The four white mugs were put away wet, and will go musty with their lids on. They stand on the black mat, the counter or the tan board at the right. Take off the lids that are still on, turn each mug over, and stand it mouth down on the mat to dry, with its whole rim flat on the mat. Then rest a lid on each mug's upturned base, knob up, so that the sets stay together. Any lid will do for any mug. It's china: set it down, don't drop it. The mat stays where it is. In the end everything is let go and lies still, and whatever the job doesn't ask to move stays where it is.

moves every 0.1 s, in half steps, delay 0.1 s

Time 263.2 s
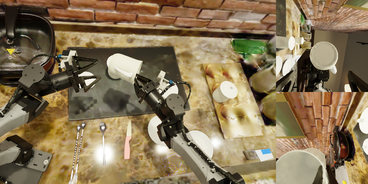C563 R523647335437501578499600498009 L492642332591493542488401508092

R500508500
R500506500
R500504500
hold
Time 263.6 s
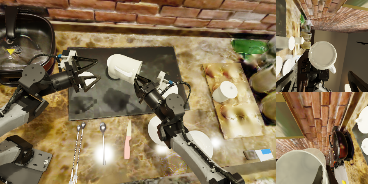C563 R523648335437502578499600497009 L492642332591493542489401508092

hold
L521496505502500504500
L542492511503500508500
L559494519503500510500
L556504525501498510500
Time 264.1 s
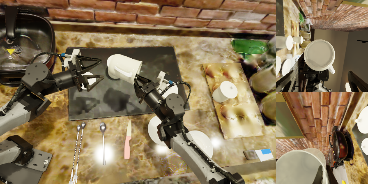C563 R523648335437502578500600497009 L497639332592493540490401506092

L546516526499494510500
L531516522497494508500
L525512519499494506500
L520510518499494504500
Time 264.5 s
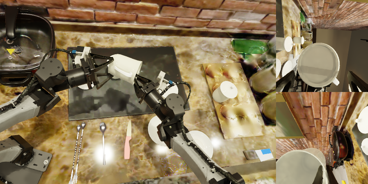C563 R523648335437502578500600497009 L504639334592496539493400505092

L520512516
L520514516
L518512516
L514510512
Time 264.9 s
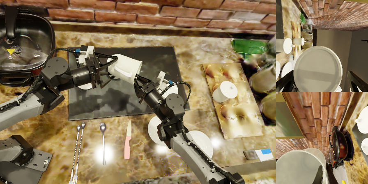C563 R523648335437502578500600497009 L508639335591497540494400505092

L513508510
L515508510
L511510511
L507510509
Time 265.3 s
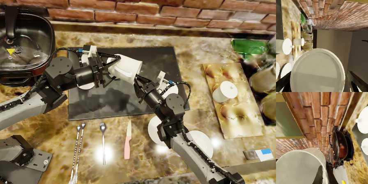C563 R523648335437502578500600497009 L510639336591497541494400505092

L503508508
L503508506
L503508506
L503508506
L503506506
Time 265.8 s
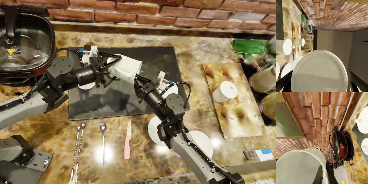C563 R523648335437502578500600497009 L510640337591498541495400505092

hold
hold
L498496500
hold
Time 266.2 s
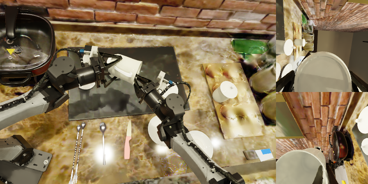C563 R523648335437502578500600497009 L511641337591498541495400506092

hold
hold
hold
L498500500500500500460
L500500500500500500460
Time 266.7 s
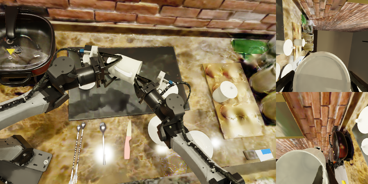C563 R523648335437502578500600497009 L511640337591497541495400505084

L500500498500502500460
L500500498500502500460
L500502498498502500460
R521500489500500500534 L483502506
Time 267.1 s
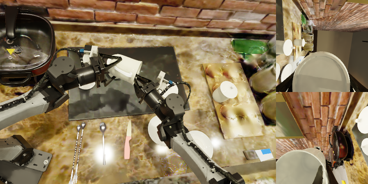C563 R523648335437502578500600497009 L511640337591497541495400505078

R544498478500500502534 L464504515
R569502471498500498531 L470518516507504507490
R587518473491502493508 L487524508515506510490
R580524480489500489500 L502530498520508514490
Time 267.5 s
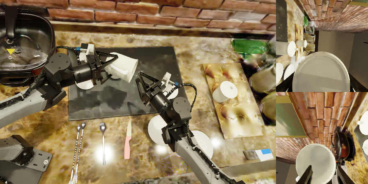C563 R530644332438497578498600503046 L507643340591501542498400506078

R573548485479498480500 L513528490522512517490
R572572493470498472500 L515522490527514519490
R576584498463500466500 L517514490529514521490
R579576500463502462500 L521510489533514522490
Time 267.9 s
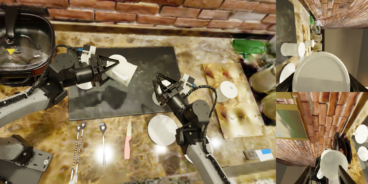C563 R544642331441500581505600504049 L508651340592509539510400500078

R579566500465500460500 L525502491535516522490
R570564497467500464500 L525492493535516518490
R572570495463500464500 L527494492535516518490
R574578493461500465500 L527498491535516520490
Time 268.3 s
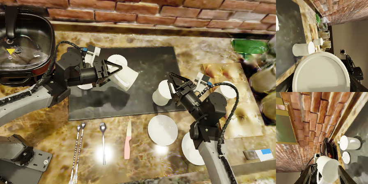C563 R558644334447515583523597497049 L510657340592518535523403489078

R572578495461500467500 L525498491533516518490
R576586496459502467500 L525498493533514520490
R576590494457502467500 L526500497535514520490
R571586491460502469500 L526498499533512518490
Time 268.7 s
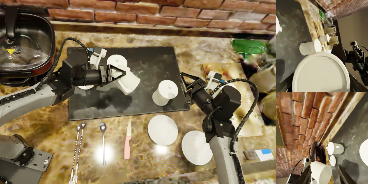C563 R571646336455529584539591489049 L514661338592526531534409476078

R575580490460502469500 L526500501533512520490
R579580490459504467500 L524502501533512520490
R577578488460506469500 L524498501533512518490
R581580486460506469500 L524502501533512520490
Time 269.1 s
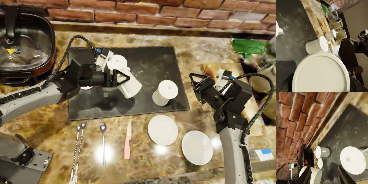C563 R583649338464543583554582481049 L517666338589535528543418463078

R585580483460506469500 L527504503533512520490
R581576484460506473500 L525500503533510518490
R583576483460508471500 L525502503533510520490
R583574483460508471500 L525502503533510520490
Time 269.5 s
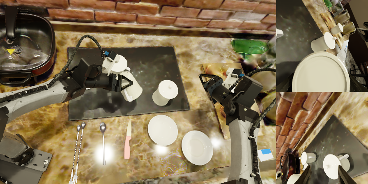C563 R597653340477554581566570472049 L520670337586543527551429451078

R578570482462508473500 L525500505531510518490
R582572481462508473500 L525502507531512520490
R584572479460508471500 L525504507531512520490
R580570480460508475500 L525502507531510518490
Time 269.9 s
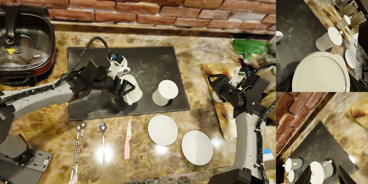C563 R610656343491563577576555465049 L523675336581551527556443440078

R582572479460508473500 L525504505531510520490
R584572477460508473500 L525506505531510520490
R580570478462508475500 L525502507531510518490
R584572477462510475500 L523504509531510518490
